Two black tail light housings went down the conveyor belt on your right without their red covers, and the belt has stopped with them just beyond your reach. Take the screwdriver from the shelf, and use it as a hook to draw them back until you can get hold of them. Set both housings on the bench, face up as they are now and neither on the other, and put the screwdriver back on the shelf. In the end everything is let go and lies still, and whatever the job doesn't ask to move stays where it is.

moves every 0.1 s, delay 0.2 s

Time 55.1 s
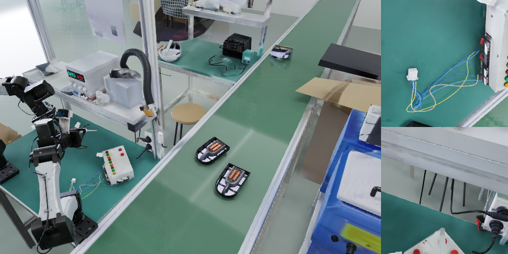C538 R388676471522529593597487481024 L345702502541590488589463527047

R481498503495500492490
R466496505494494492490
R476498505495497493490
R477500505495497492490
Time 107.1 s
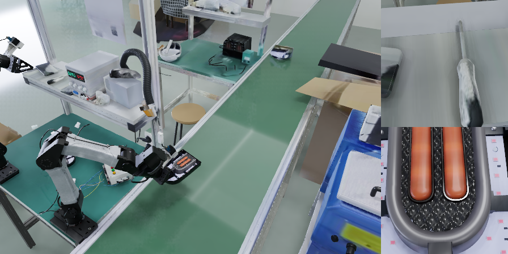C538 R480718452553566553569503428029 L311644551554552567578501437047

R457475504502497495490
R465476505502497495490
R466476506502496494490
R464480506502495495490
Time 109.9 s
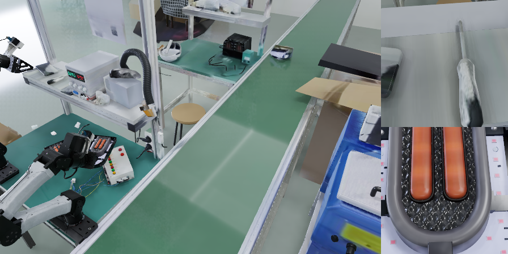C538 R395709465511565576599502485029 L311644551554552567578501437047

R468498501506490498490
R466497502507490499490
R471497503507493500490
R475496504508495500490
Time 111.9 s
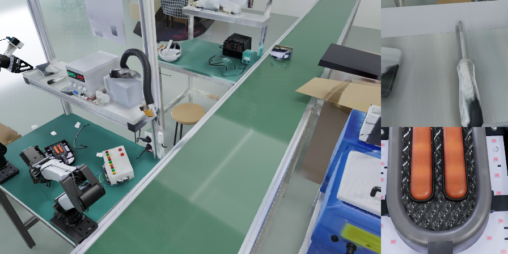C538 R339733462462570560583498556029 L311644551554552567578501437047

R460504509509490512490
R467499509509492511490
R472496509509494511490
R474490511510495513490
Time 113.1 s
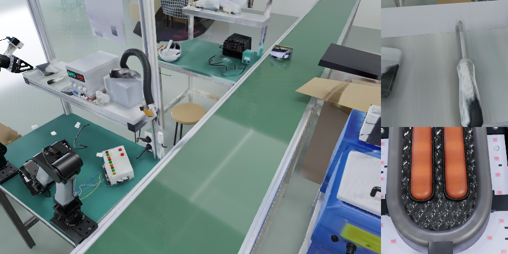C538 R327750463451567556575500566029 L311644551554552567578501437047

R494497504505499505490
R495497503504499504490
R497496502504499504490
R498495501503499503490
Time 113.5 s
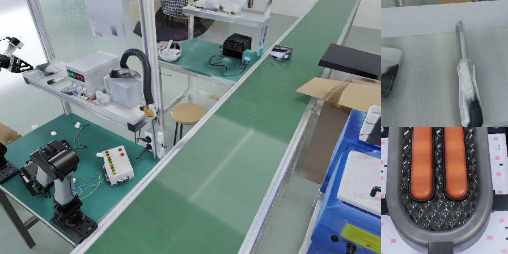C538 R326751464450565557575501566029 L311644551554552567578501437047

R499495501503499502490
R499496501503499501490
R499495501503499501490
R499495501503499501490
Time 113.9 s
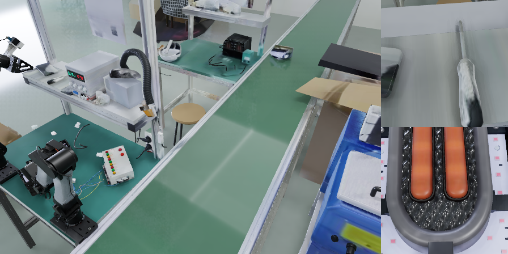C538 R326751464449564558575501566029 L311644551554552567578501437047

R499496500502499501490
R499496501502499501490
R499495501503499501490
R499495501503499501490
R499495501502499501490
R499495501502499501490
R499495501502499501490
R499496500502499501490
R499495501503499501490
R499496500502499501490
R499496500502499501490
R499496501502499501490
R499496501502499501490
R499495501502499501490
R499495501502499501490
R499496501502499501490
R499496500502499501490
R499496500502499501490
R499495501502499501490
R499496501502499501517
R499496500502499501517
R499495500502499501516
R500496500
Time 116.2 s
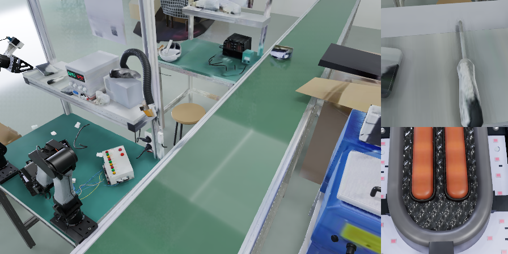C538 R326751464449563558575501566036 L311644551553552567578501437047

R500496500
R500496500
R500496500
R504474495
R509452489
R512434486
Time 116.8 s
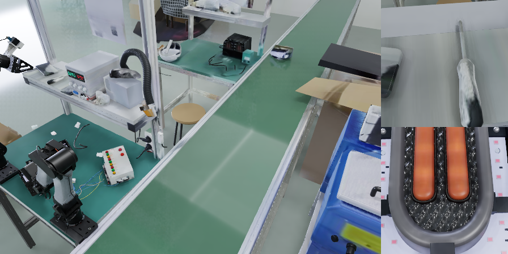C538 R326751464448563558575501566045 L311644551553552567578501437047

R517435485499500497500
R524451484495502490500
R527459483493503487500
R523479488493503488500
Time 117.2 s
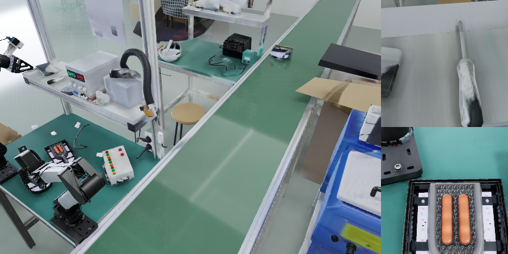C538 R325724461439551561572505569045 L311644551553552567578501437047

R519496493495503490500
R516512496495503491500
R512510498497503494500
R508504500499503497500
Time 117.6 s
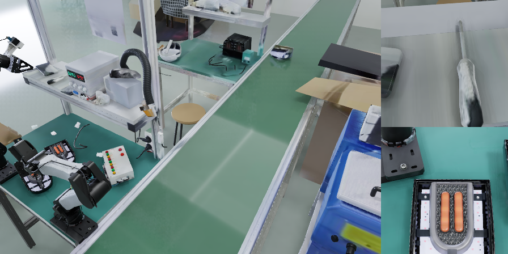C538 R329715458443558558573502569045 L311644551553552567578501437047

R506500501499503499500
R505499502
R504499501
R503498502
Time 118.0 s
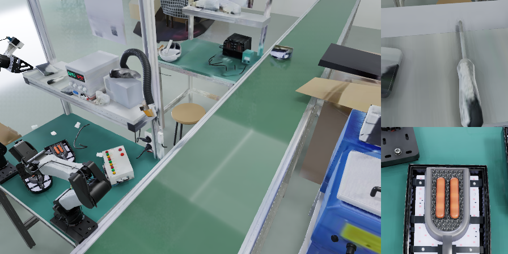C538 R330717457446561557573500569045 L311644551553552567578501437047

R503498501
R503498502
R503498502
R503498502
R503498502
R503498502
R503498502
R502497502
R501497501
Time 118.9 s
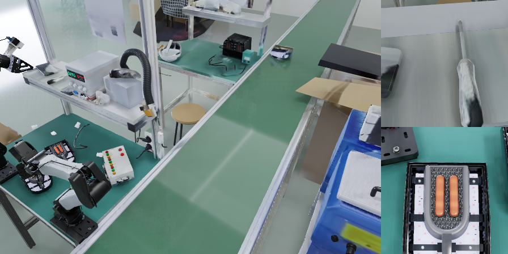C538 R331717457446562557573501568045 L311644551553552567578501437047

R501496501
R501496501
R500496501
R500496501
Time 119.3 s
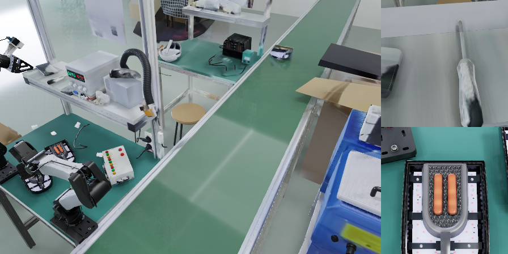C538 R331717457447562557574501568045 L311644551553552567578501437047

R500495501
R500496502
R500496501
R500496501
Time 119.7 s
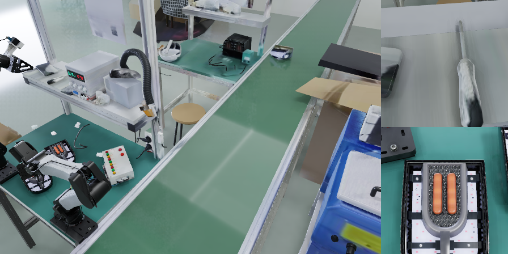C538 R331717457447563557574501567045 L311644551553552567578501437047

R500495501
R500495502
R500496501
R500495501
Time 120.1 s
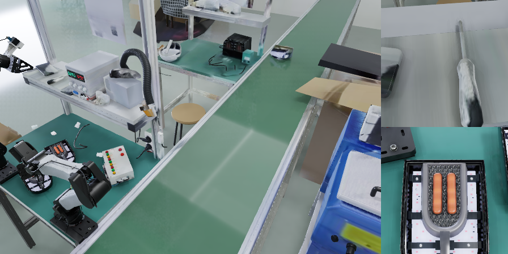C538 R331717457447563557574501567045 L311644551553552567578501437047

R500495501
R500496501
R499495501
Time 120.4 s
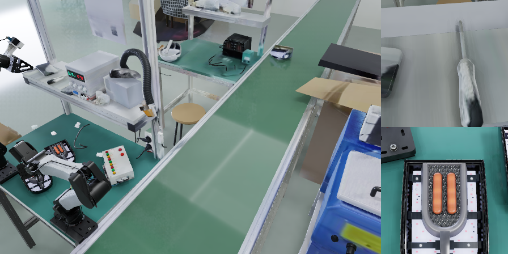C538 R331717457447563557574501567045 L311644551553552567578501437047

R500495501
R500495501
done
